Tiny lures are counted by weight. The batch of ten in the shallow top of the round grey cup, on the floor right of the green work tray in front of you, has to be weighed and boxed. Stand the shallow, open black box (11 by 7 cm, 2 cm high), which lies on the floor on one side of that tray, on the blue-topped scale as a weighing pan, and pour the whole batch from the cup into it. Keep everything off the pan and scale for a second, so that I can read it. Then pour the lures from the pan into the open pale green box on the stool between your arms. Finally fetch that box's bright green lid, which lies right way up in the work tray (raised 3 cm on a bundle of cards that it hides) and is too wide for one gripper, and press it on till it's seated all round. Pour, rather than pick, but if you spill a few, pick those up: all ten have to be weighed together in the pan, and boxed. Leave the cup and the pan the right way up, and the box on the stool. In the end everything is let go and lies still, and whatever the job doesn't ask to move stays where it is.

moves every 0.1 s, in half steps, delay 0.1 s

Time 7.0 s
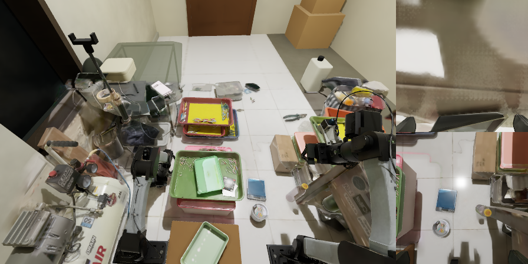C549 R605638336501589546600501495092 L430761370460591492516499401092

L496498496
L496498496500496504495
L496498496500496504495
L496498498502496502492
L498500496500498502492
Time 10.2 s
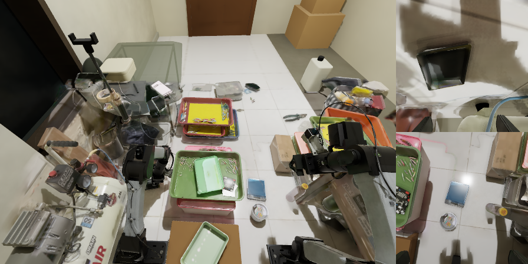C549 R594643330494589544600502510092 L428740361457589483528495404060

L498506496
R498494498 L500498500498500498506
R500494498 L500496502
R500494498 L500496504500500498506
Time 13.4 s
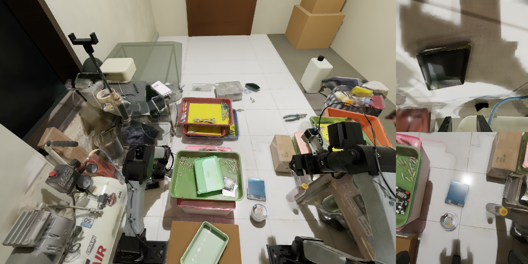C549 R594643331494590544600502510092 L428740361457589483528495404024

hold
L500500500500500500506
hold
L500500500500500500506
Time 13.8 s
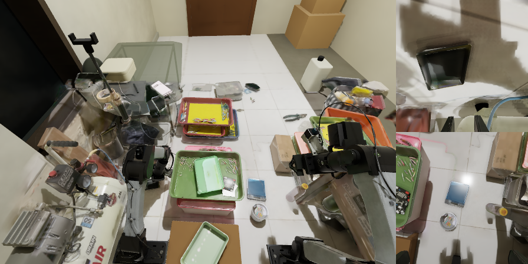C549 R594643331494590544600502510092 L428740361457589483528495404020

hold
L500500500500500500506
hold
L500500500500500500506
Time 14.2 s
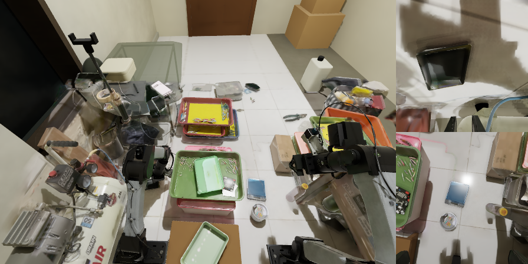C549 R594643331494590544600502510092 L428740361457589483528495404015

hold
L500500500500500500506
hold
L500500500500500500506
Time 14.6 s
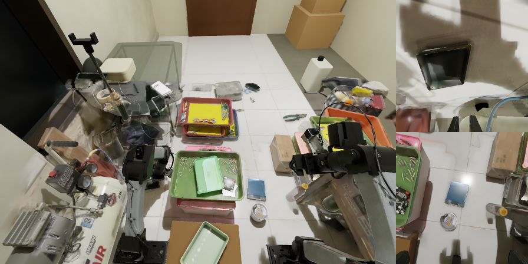C549 R594643331494590544600502510092 L428740361457589483528495404011

hold
L500500500500500500506
hold
L500500500500500500506
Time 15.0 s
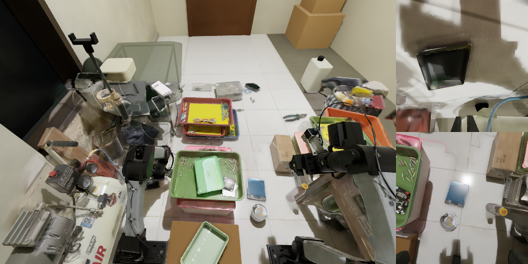C549 R594643331494590544600502510092 L428740361457589483528495404007

hold
L500500500500500500506
hold
L500500500500500500506
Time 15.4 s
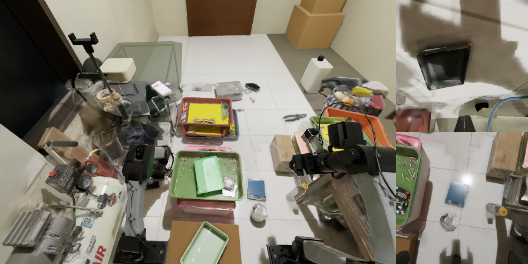C549 R594643331494590544600502510092 L428740361457589483528495404002

hold
L500500500500500500506
hold
L500500500500500500540
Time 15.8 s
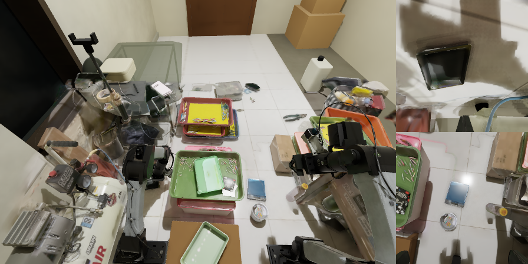C549 R594643331494590544600502510092 L428740361457589483528495404000

L500500500500500500540
L500500500500500500540
L500500500500500500540
L500500500500500500540
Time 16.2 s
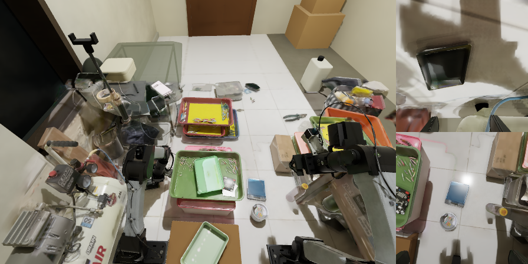C549 R594643331494590544600502510092 L428740361457589483528495404059

L500500500500500500523
L500500500500500500508
hold
hold
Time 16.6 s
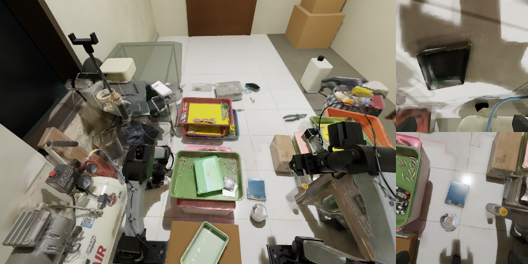C549 R594643331494590544600502510092 L428740361457589483528495404091

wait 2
L499516508502504498500
L497532514504510498500
L498556520506514496500
L495574512500516496500
L493572492494514498500
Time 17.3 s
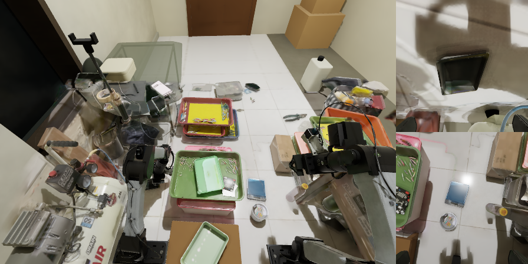C549 R594643331494590544600502510092 L429743366458590492523502403091

L491566487492512499500
L491554491494508498500
L491554485492506501500
L491552483492504501500
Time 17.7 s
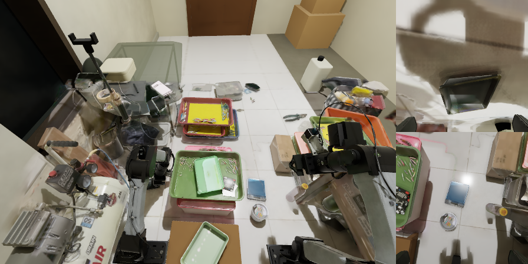C549 R594643331494590544600502510092 L429751367459591494518502402091

L493544488
L494534494
L494532494
L494534494
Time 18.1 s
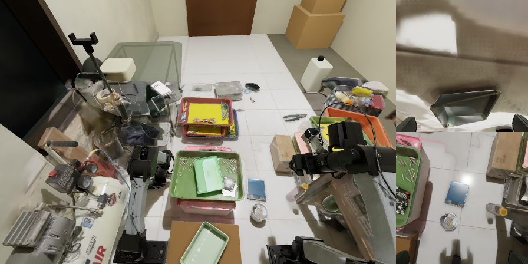C549 R594643331494590544600502510092 L428756367459591493516500401091

L493536490
L493536490
L493530490
L493524492
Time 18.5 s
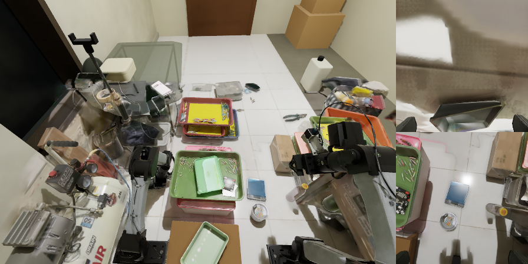C549 R594643331494590544600502510092 L429759367459591493516500401091

L493520492
L493518492
L493520490498500500495
L493520490498500500495
L493516487496500500492
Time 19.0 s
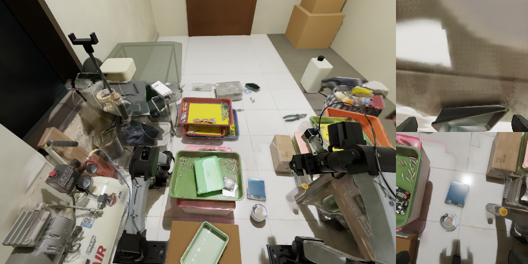C549 R594643331494590544600502510092 L428760367459591494516501401088

L495510488496500500492
L497504492498500500492
L500502496500500500492
L500502496500500500492
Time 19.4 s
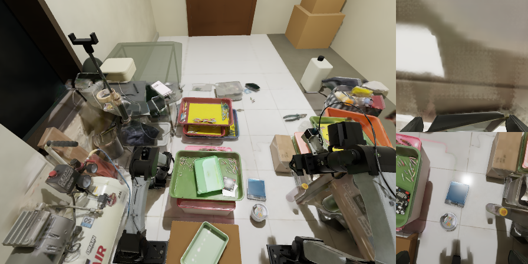C549 R594643331494590544600502510092 L428761366459591493516500401077

L500502494498500500492
L499502492498500500492
L499502492498500500492
L499502492498500500492
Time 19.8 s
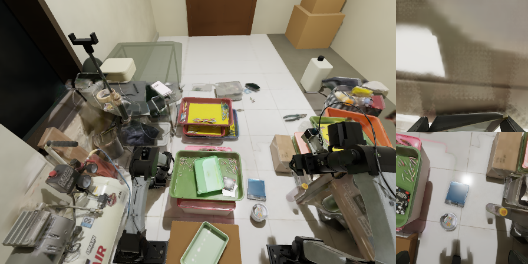C549 R594643331494590544600502510092 L428761367459591493516500401068

L499502492498500500495
L499502492498500500495
L500502494498500500506
L499502492
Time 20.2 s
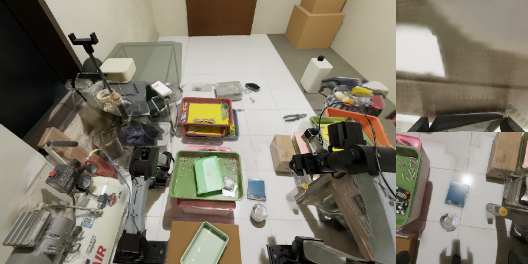C549 R594643331494590544600502510092 L428761367459591493516500401068

L499502492
L500502494
L500502494
L500502494
L500500494
L500502494
R490504495500496500500 L500474494
R481508489500494500500 L500446494
R473512484500492500500 L500416498500498500500
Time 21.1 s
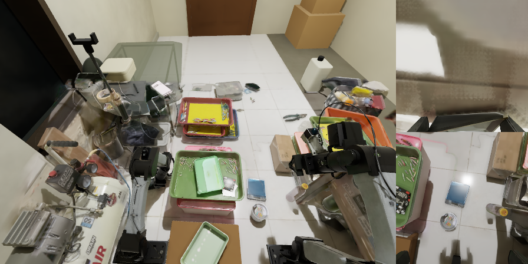C549 R593643331494589545599502511092 L427761365458590491516498401068

R472522480498492500500 L503390518508496497500
R472530480494492500500 L505372540518494499500
R483530485492496501500 L504396546520494498500
R479530486492496501500 L502408520518482501500
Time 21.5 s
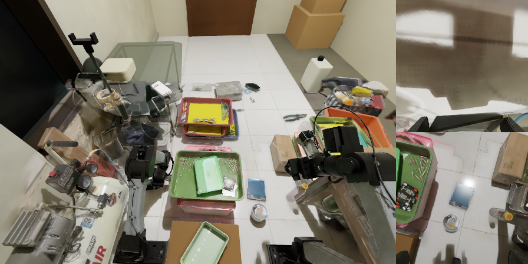C549 R588643328491588547598501518092 L428750361459590487516493402068

R475532482494494500500 L501414490512472501500
R472532480494494500500 L501414484512468501500
R470534478494494500500 L503410488518460501500
R466536477494492500500 L502410480520454500500
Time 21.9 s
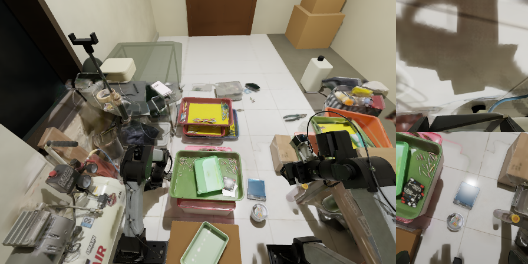C549 R583644326488587547597501524092 L427740355460590481526491404068

R476534480492496499500 L503428486518462501500
R476532480492496499500 L503428484518458501500
R470536480494494498500 L502426474516454503500
R477534482494496498500 L502432480516462503500
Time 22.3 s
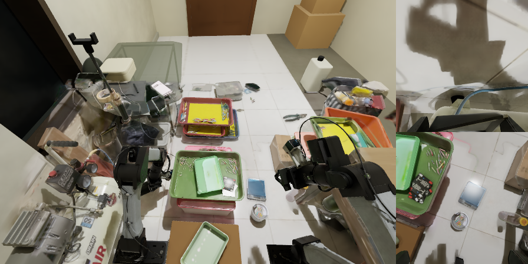C549 R577647323485587546595501530092 L427732348463589474544493410068

R476534480492496499500 L505430484520460502500
R472536478494496498500 L504426472518454503500
R479534482494498498500 L502436480514462501500
R476534480494498498500 L506434479516458503500
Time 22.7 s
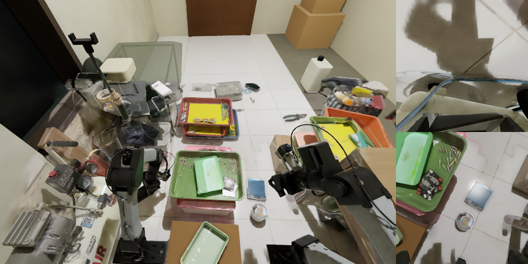C549 R572649320481587545593501537092 L427724339467589469560494420068

R472536480494494498500 L512432469516454503500
R479534484492496497500 L510442479514462501500
R479536482492496497500 L517442483518458503500
R472538480494496496500 L524442472514454503500
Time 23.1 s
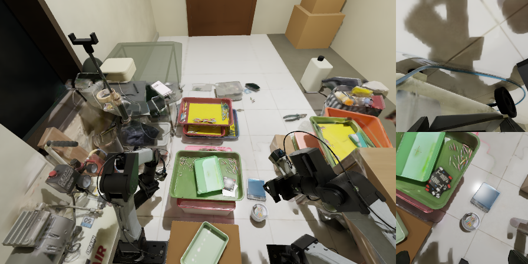C549 R566651317478587545591501542092 L428717333472589464574496433068

R464542475494492496500 L535436457512446503500
R464540473496492496500 L545436462516444503500
R464540475496492496500 L557442463516442503500
R466540475496494496500 L567446463514442503500
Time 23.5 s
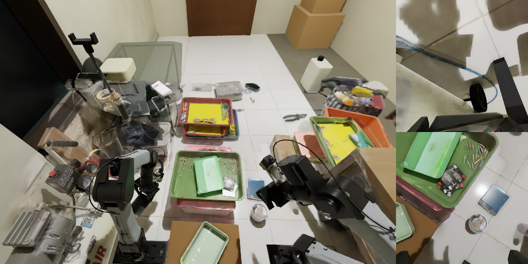C549 R559654313474587543586501551092 L432710323481589458588497453068

R466542477496494494500 L575450462512440503500
R466542477496494494500 L577452462512440503500
R483536485496500494500 L557462480512454501500
R483538485495498492500 L561462481510454501500
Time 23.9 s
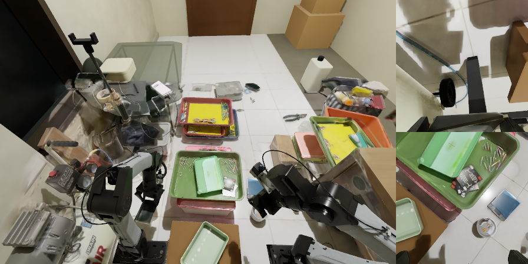C549 R551656309469586541581502558092 L442704316490589456597499477068

R475542482495496492500 L568462477508450501500
R466546479495492492500 L586458473508446501500
R466548479495492492500 L593458479508442501500
R481542485495498490500 L571466488508454499500
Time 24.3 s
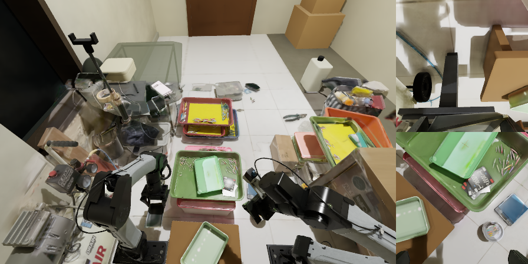C549 R545659306466585539577502563092 L452700311499590456600500498068

R483540485495498490500 L572468492506454500500
R479540486495496492500 L580468498506454500500
R481540487495496492500 L574470502506460500500
R483544485495496490500 L583468514508458499500
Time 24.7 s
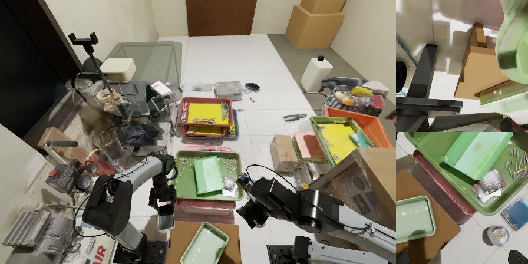C549 R539661303463585537574502568092 L462698308506590456598502517068

R481544485497494490500 L592466527512456497500
R481544485497494490500 L595466533512458497500
R483546489497496490500 L597466533508456497500
R483548491497496490500 L599470533506456498500
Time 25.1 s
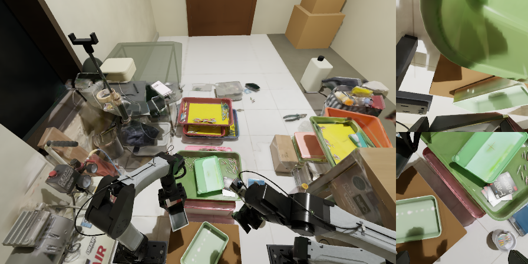C549 R534663300461585535570502572092 L473696309513590459594502534068

R483552491497496490500 L601472532504456498500
R486556495497498488500 L603470530504456498500
R490558499497500488500 L603470530504456498500
R492558501497500488500 L596470529504458498500
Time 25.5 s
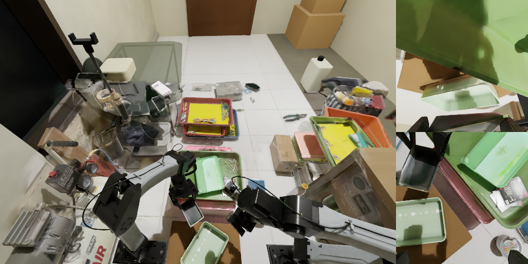C549 R529666299459585534567502575092 L487695313519591464586502551068

R500550500497502490500 L572472523502466498500
R504548502497502490500 L564472519502470496500
R504546502497502490500 L562472519502474496500
R504546502497502488500 L562472519504478496500
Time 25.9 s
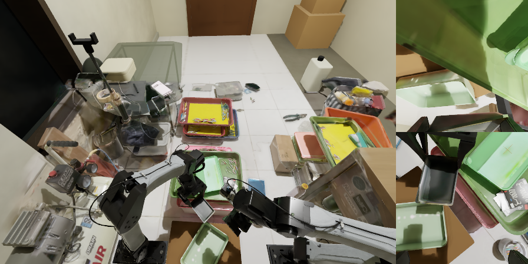C549 R527670300459585534566502575092 L496694315524591467577503564068

R508546501497502488500 L556472518504482496500
R508542501497502488500 L549472516504484494500
R510540501497502490500 L547472516506486494500
R508540503497502490500 L545474515506488494500
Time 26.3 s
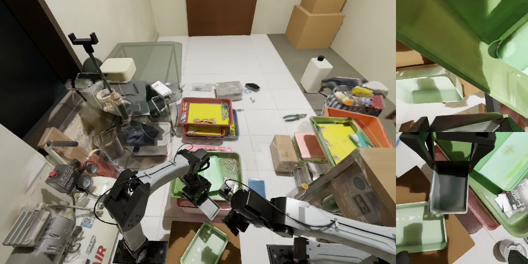C549 R526672300459585534566502575092 L501694316526591468571504570068

R510540501497502488500 L543474515506490494500
R510540501497500488500 L543474515506490494500
R510538501497500488500 L541472515506492494500
R512536499497500490500 L535472511506494494500
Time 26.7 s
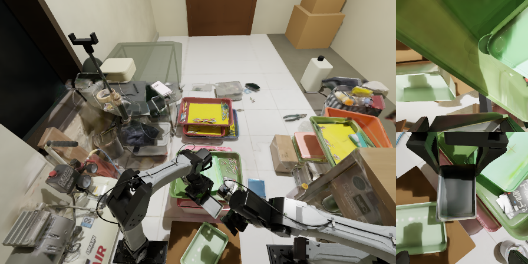C549 R525673300459585534566502575092 L504694317527591470568504573068

R512534499497500490500 L531474512506496494500
R514534499497500490500 L527474510506498494500
R514532499497500490500 L527474510505498492500
R514532499497500490500 L527474510505498492500
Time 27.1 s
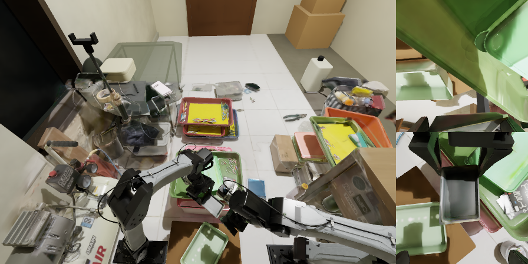C549 R525674300459585534566502575092 L505694317527591470567505574068

R510524499497500492500 L527474510505498492500
R506516502500502494500 L523478506506500494500
R504508502 L512486503
R502504502 L506492502
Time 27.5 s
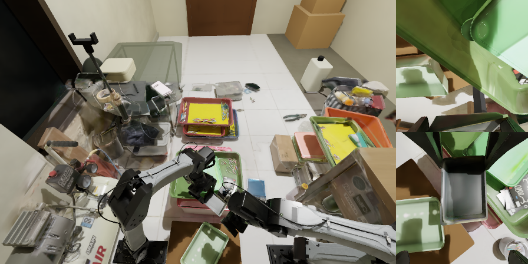C549 R526677300462587532566501575092 L507691318529591472567502575068

L502494502
L502496502
L500496502
hold
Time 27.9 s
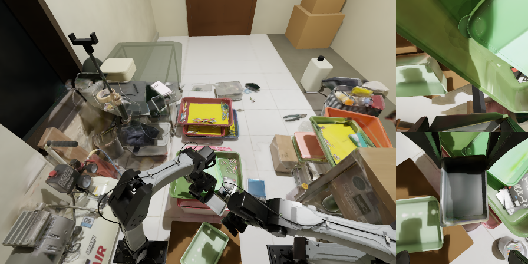C549 R527677300463587533566500575092 L508691318530591472566501575068

hold
hold
hold
R495516508
R487532519
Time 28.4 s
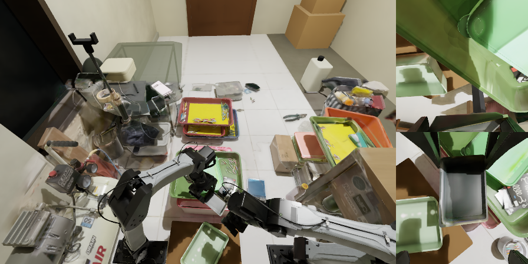C549 R526678301463587534567500575092 L508691319530591472566501575068

R486544523
R489542519
R489534513
R491528511496498500500
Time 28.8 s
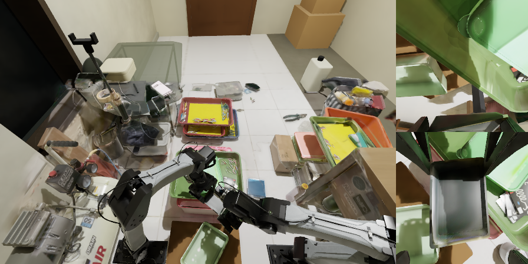C549 R524684305464586535568499573092 L508691319530591472566501575068

R490524507
R492520505
R492516501
R492514501
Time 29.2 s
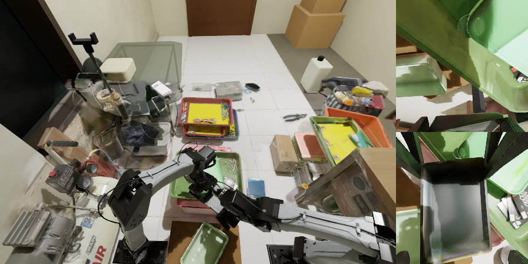C549 R523688307464587535569499572092 L508691319530591472566501575068

R492516501
R492516503
R494512500
R496506498
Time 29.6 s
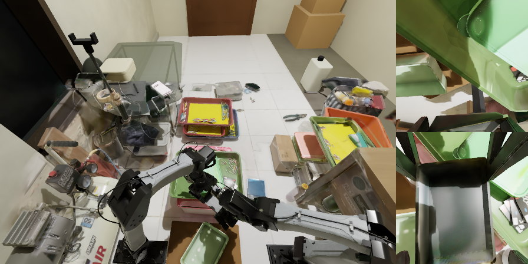C549 R522690307464587535569499572092 L508690319530591472566501575068

R496502496
R496500496
R496500496498496500495
R498500496498496500495
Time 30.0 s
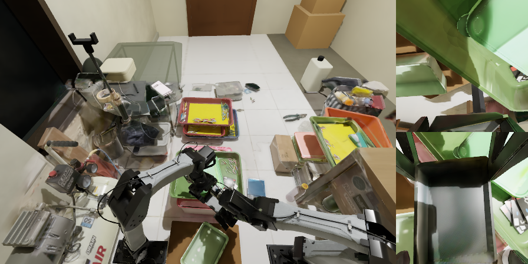C549 R522691307464587535569499573091 L508690319530591472566501575068

R498500498498496500492
R498498498498498500492
R498498500500500500492
R498498500500500500492
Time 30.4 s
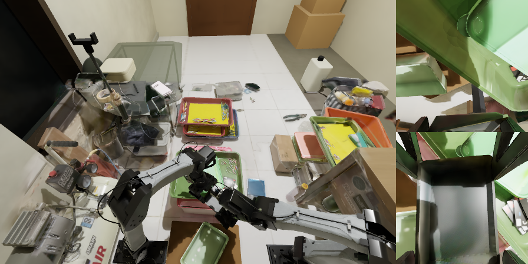C549 R522691307464587533568500574080 L508690319530591472567501575068

R498498500500500500492
R498496500500500502492
R498496500500500502492
R498496500500500500492
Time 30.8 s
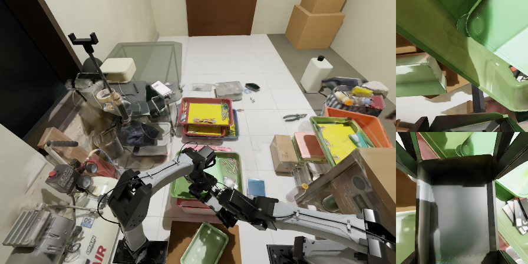C549 R522691307464587533568500574070 L508690319530591472567501575068

R498496500502500500492
R498496500502500502495
R498496500500500502506
hold
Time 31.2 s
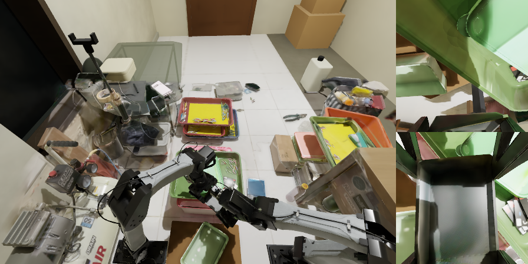C549 R522691307464587533568500574069 L508690319530591472567501575068

hold
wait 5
L500500500500500500524
L500500500500500500524
L500500500500500500514
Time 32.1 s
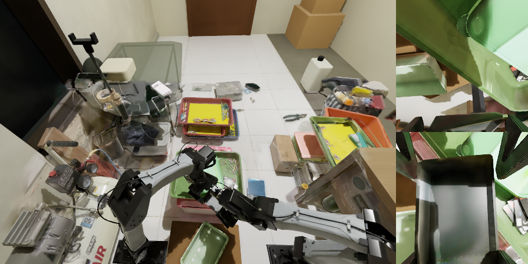C549 R522691307464587533567500574069 L508690319530591472567501575084

hold
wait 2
L492476507
L483452513
R521494510502510500500 L472436522504508504500
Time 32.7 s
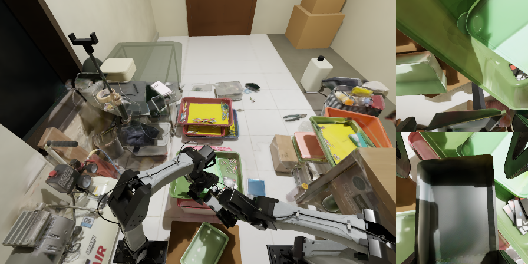C549 R521691307464587533567500574069 L508688319530591472567501574091

R542490519500518500500 L462432529510514505500
R566488529500530498500 L466468523517524511500
R583494534500538496500 L471504514521530514500
R577504530500536496500 L472524506517528517500
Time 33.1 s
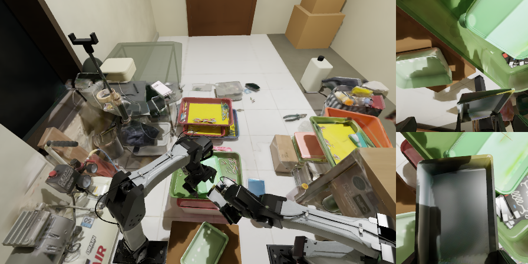C549 R527687310464586536573502568069 L504678321527593474571499570091

R583512530500540494500 L468532502520530521500
R591516531497544492500 L468534498520534523500
R578518526497538492500 L467532494516530521500
R578522526499540492500 L462530499518532521500
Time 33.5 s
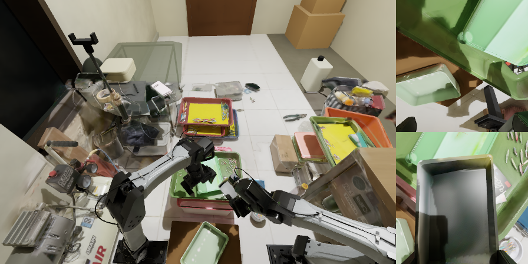C549 R538685316471586542585502553069 L501680323518596480580497559091

R586528525497546492500 L454526504522536520500
R596536529497552492500 L449516510526542522500
R596538529497554492500 L443508516526544522500
R596542527497556492500 L438496527528546520500
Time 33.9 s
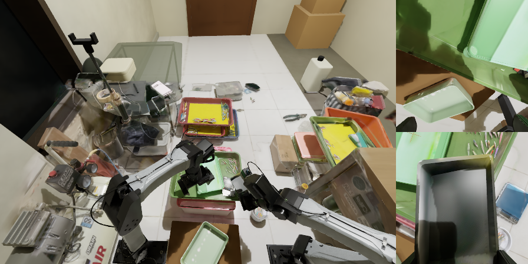C549 R549687321481586547594503534069 L497680324510599489589496545091

R594544529498556494500 L432490531528548520500
R589552529500550494500 L434490531523544518500
R585560530498542494500 L434492531521540518500
R580568524495534492500 L440498527517536519500
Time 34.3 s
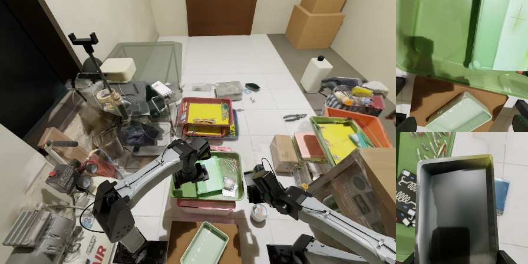C549 R562691327493585552600504508069 L490675328506600503597494524091

R570580523493524490500 L444498526515534517500
R562590519491514489500 L444498526515532515500
R557596516487508489500 L444498526517532515500
R540576497485502489500 L457506517511524513500
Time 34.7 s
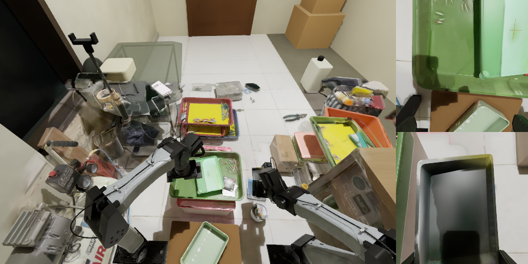C549 R571700336501584555600504492069 L484671333505599513600494508091

R532578496485494491500 L459508517509524513500
R527584506490490495500 L455510519511524513500
R535602507487490493500 L450506522513528511500
R527584486483490491500 L459506513509522511500
